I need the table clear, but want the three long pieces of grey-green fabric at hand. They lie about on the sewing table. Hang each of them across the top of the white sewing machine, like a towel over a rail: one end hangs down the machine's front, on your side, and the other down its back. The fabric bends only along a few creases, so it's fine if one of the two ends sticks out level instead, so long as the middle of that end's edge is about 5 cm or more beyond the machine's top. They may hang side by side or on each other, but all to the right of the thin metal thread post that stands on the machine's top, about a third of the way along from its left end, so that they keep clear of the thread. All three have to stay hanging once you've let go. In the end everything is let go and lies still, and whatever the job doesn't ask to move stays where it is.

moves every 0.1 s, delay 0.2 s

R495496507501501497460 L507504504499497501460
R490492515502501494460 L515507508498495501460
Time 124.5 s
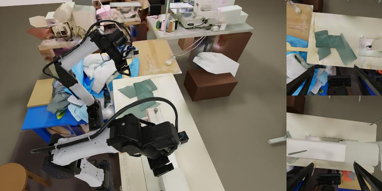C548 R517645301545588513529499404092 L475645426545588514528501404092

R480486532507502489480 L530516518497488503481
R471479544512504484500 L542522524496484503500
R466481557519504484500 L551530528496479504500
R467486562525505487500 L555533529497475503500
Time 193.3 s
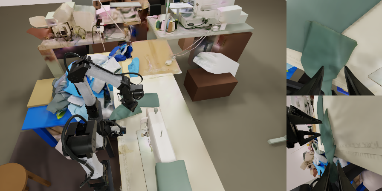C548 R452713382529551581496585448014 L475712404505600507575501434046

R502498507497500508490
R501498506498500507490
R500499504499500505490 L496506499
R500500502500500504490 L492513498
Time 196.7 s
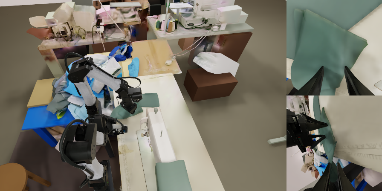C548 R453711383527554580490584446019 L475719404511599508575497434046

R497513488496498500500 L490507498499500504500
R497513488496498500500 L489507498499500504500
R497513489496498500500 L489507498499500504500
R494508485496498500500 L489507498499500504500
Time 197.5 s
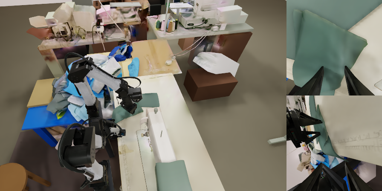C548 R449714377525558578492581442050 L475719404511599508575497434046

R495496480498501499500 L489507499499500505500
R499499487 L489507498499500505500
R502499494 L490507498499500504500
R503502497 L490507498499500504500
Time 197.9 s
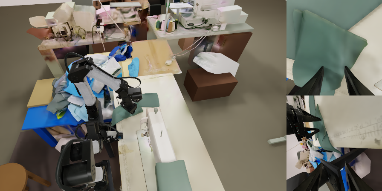C548 R446712370523559577494580440050 L475719404511599508575497434046

R502503497 L490507498499500504500
R502503497 L490507498499500504500
R502503497 L490507499499500504500
R501503498 L490507499499500504500
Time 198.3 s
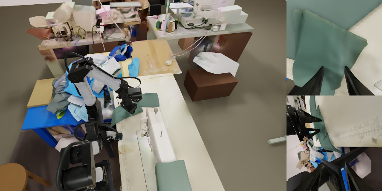C548 R446711369524559577493580440050 L475719404511599508575497434046

R501502498 L490507498499500504500
R500502498 L490507498499500504500
L490507498499500504500
L489507498499500505500
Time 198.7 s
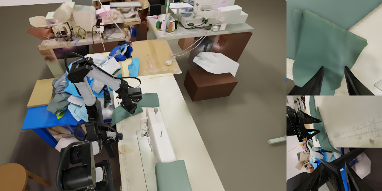C548 R447712369525560576493580440050 L475719404511599508575497434046

L489507498499500505500
L490507498499500504500
L494507495499500504500
L497507493499500504500
L501506490499500504500
L505506487499500504500
L509504485498500503500
L510504482497500503500
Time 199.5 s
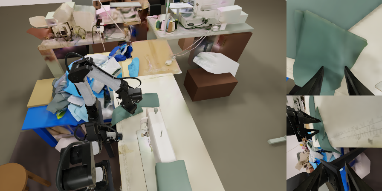C548 R447712369525560576493579440050 L476719404509599510576500435046

L510504482497500502500
L510505482496500502500
L505507486496500503500
L502507488496500503500
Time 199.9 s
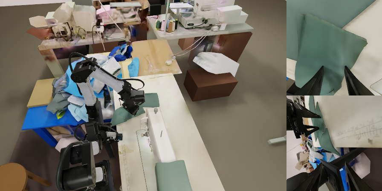C548 R447712369525560576493579440050 L479719401509599511576501435046

L499507489496500503500
L499506490496501503500
L499506490496501503500
L499506490496501502500
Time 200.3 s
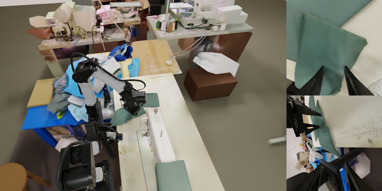C548 R447712369525560576493579440050 L480719400508599511576501436046

L499506490496501502500
L499506490496501502500
L499506490496501503500
L499506490496501503500
L499506490496501502500
L499506490496501502500
L499506490496501502500
L504506492496501502500
L509506494496501502500
L515506495496501502500
L517506497496501502500
L511507497497502503500
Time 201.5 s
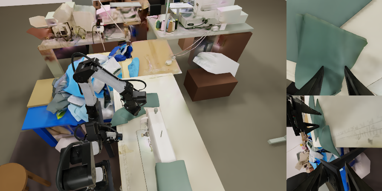C548 R447712369525560576493579440051 L482719400508599511577501436046

L505507497497502503500
L501507497497501503500
L501506497497501502500
L501506497497501502500
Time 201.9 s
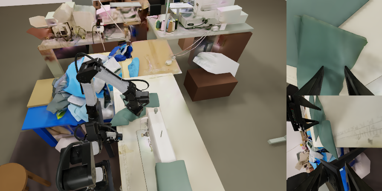C548 R447712369525560576493579440051 L485719400508599510576501435046

L501506497497501502500
L501506497497501502500
L501506498497501502500
L501506498497501502500
L501506497497501502500
L501506497497501502500
L501506497497501502500
L501506497498501502500
R501503504501499499509 L501506497498501502500
R502506507502499498509 L501506497497501502500
R503511510502498497505 L501506498497501502500
R504515511501498496500 L501506497498501502500
R505516512500497495500 L501506497498501502500
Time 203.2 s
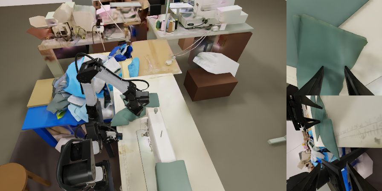C548 R446712371524557578493582443058 L485719400508599510576501435046

R505516512500497495500 L501506498498501502500
R505516513501497495500 L501506498498501502500
R504516514501496495500 L501506497498501502500
R504515515500497495500 L501506497498501502500
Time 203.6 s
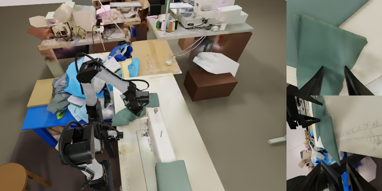C548 R447716375525553581497584446058 L485719400508599510576501435046

R503511519501497495500 L501506498498501502500
R502504525503497496500 L501506498498501502500
R501502527504497497500 L501506497498501502500
R500501527503498497500 L501506497498501502500
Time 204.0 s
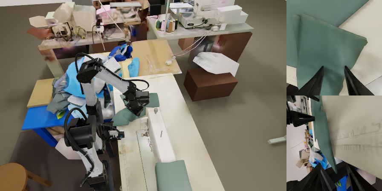C548 R448721379526551582501585447058 L485719400508599510576501435046

R500502526503498497500 L501506498498501502500
R501500526504498497500 L501506498498501502500
R502501525504498497500 L501506497498501502500
R502500518502499498500 L501506497498501502500
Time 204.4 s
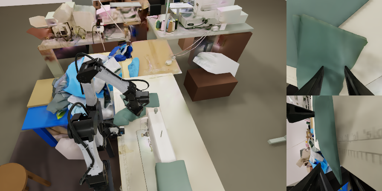C548 R447722386526547584504587450058 L485719400508599510576501435046

R502499513 L501506497498501502500
R502498509 L501506498498501502500
R502498508 L501506498498501502500
R502499508 L501506498498501502500
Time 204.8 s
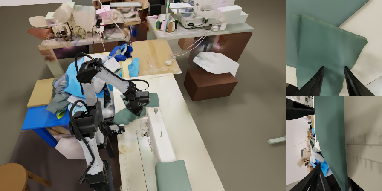C548 R447723389526546585505587451058 L485719400508599510576501435046

R502498508 L501506497498501502500
R501500506 L501506498498501502500
R500501503 L501506498498501502500
L501506498498501502500
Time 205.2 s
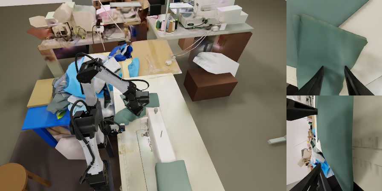C548 R448722390526545585505588452058 L485719400508599510576501435046

L501506497498501502500
L501506498498501502500
L501506498498501502500
L501506498498501502500
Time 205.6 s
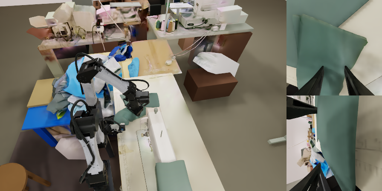C548 R448722391526545585506587452058 L485719400508599510576501435046

L501506497498501502500
L501506497498501502500
L501506498498501502500
L501506498498501502500
R500496500 L501506498498501502500
R500492500501500501500 L501506497498501502500
R500487500502501502460 L501506498498501502500
R500480502504502504460 L501506498498501502500
R500477503505502506461 L501497499498502501500
